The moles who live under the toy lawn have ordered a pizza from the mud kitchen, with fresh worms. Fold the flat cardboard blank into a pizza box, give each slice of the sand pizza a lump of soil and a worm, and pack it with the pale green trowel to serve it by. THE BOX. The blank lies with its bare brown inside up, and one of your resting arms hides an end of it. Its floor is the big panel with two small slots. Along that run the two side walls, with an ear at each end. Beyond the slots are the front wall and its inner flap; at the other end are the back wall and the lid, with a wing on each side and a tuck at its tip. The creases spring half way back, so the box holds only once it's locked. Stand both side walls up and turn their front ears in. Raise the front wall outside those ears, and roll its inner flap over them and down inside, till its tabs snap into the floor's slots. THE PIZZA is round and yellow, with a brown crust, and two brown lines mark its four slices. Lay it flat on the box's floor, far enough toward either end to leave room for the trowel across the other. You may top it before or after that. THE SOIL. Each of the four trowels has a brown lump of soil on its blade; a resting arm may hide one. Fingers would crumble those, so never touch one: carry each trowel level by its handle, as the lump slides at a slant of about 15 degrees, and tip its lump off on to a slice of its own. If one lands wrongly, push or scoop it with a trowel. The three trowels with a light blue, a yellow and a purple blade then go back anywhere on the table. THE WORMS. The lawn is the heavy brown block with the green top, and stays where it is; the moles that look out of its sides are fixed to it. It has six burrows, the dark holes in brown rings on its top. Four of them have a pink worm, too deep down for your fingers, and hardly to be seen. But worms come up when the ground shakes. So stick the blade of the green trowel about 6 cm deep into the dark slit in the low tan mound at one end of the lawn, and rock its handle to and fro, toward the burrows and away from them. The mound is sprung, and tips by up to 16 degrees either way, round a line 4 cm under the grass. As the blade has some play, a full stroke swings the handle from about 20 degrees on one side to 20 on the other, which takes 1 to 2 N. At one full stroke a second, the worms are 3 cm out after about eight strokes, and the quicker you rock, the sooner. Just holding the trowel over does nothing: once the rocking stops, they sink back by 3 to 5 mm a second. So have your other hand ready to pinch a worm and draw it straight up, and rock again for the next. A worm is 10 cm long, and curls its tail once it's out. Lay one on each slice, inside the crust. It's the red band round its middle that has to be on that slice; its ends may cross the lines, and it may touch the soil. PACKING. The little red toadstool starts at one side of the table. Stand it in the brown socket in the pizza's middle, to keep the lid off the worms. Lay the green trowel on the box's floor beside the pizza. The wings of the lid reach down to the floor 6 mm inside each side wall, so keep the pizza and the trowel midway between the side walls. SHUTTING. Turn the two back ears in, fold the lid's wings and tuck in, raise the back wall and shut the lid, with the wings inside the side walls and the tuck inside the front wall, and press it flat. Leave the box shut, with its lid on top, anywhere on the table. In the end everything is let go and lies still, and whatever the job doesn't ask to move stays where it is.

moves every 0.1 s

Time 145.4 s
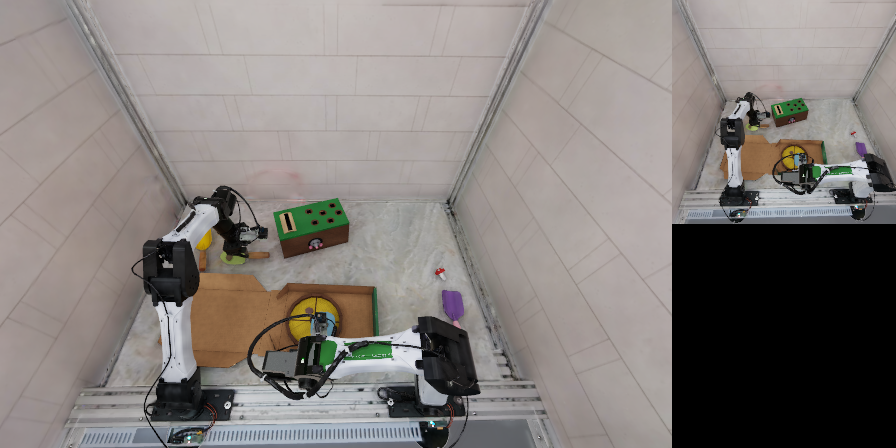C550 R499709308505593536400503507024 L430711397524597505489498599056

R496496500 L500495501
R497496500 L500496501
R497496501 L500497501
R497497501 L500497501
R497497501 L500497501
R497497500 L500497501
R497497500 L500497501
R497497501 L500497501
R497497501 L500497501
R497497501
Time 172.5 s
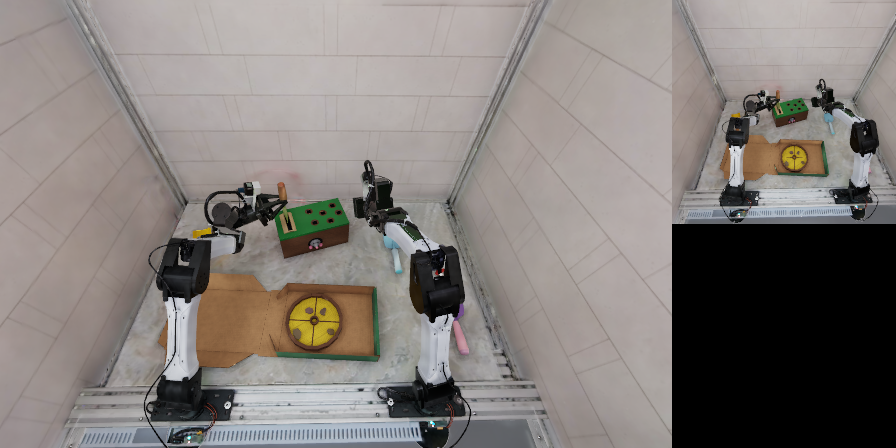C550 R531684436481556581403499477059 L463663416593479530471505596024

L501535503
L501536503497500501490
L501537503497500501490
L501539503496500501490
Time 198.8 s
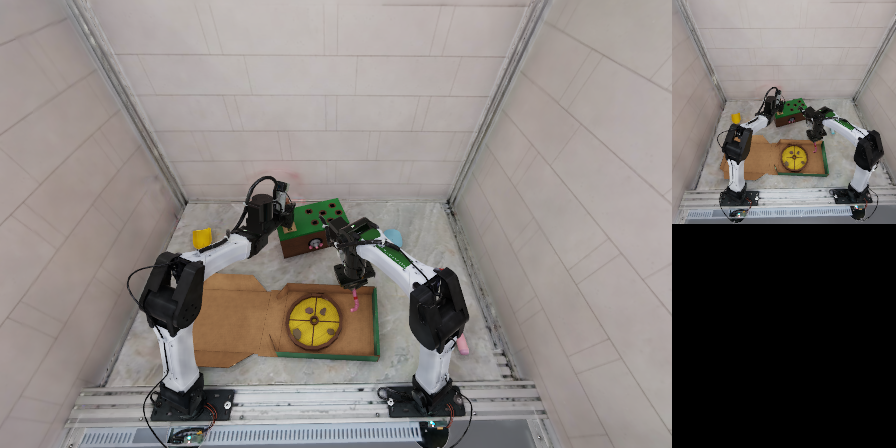C550 R520701353503600494406501466012 L467673423536532587407504537030

R465508502501467500500
R465506504502466501500
R465505506502465501500
R465505506502465501500
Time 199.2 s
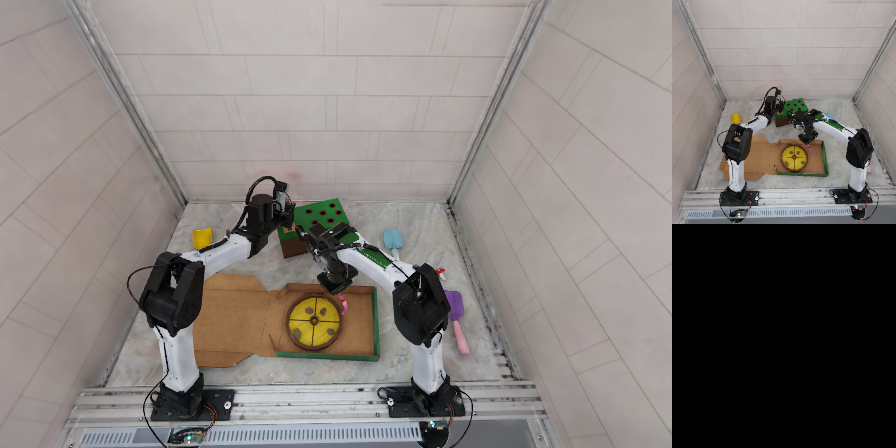C550 R508704353505600495422501437012 L467673423536532587407504537030

R465506506501464501500
R466506504501464501500
R467506504501464501500
R473509503500469501500
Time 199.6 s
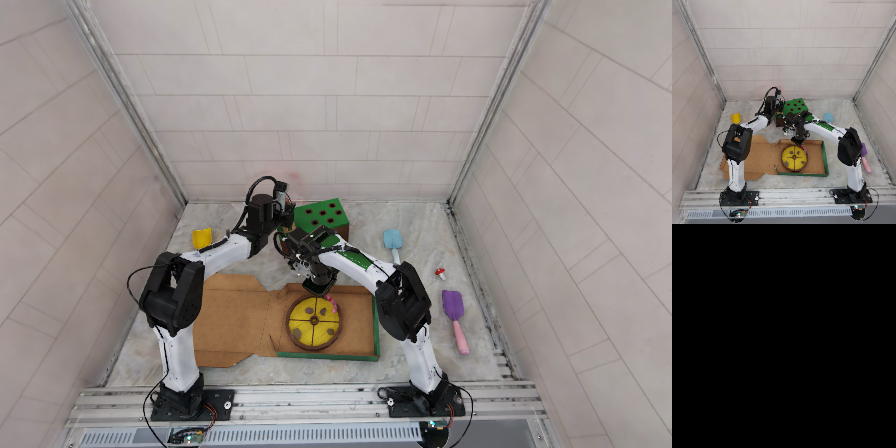C550 R495707354505600497448501415012 L467673423536532587407504537030

R478512503500474500500
R488517503500483500500
R493520504501490501500
R496522504501495501500
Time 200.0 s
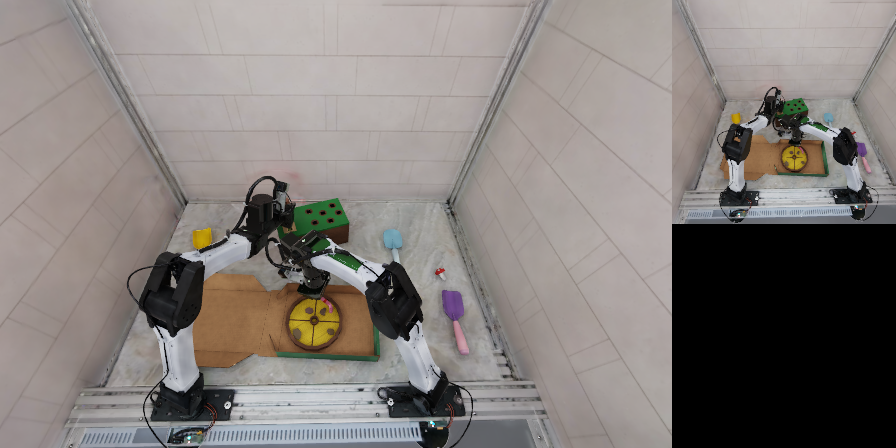C550 R491712354506600498462500407012 L467673423536532587407504537030

R498526503500497500500
R497526504
R496528504
R497521503
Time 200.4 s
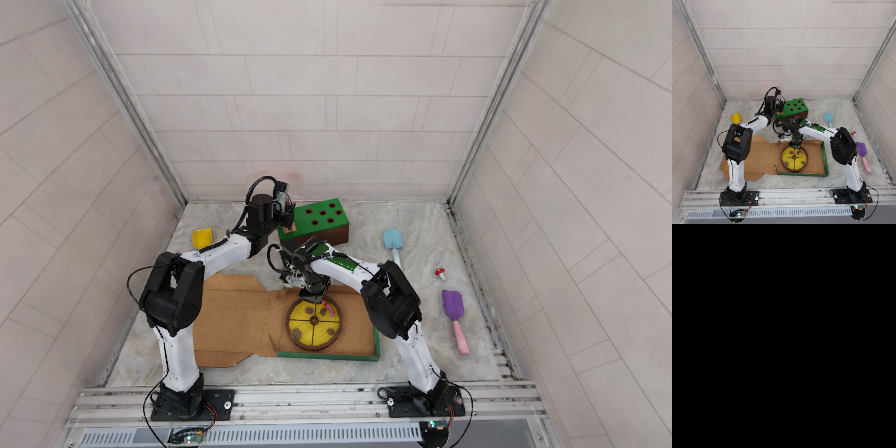C550 R491719354507600498463501407012 L467673423536532587407504537030

R497513503
R497506503
R497506503
R497506503
R497506503
R497506503
R497506503
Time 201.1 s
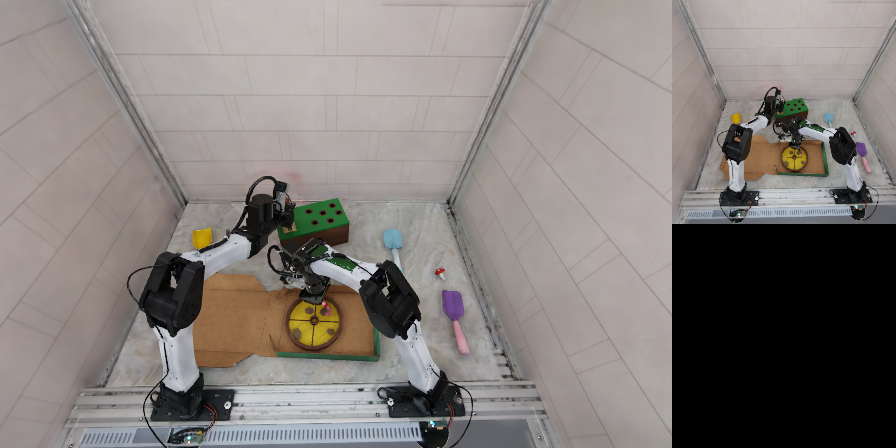C550 R491720354507600498464501407012 L467673423536532587407504537030

R498506502
R498505502
R498505502
R498505502
